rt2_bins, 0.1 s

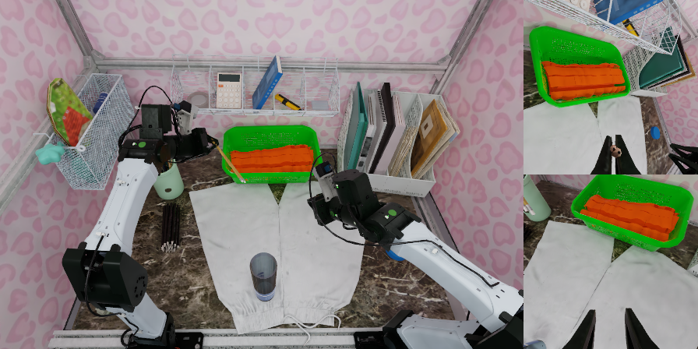R 311 -102 237, 67 39 -63, 46 -89 -6, 29. L 439 171 332, 60 -62 -50, -26 -75 61, 5. Camera -128 40 876, 64 0 -77, 0 -100 -1

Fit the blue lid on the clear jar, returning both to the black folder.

0 125 109 119 124 138 110 151 134 147 130 140 124 139 255
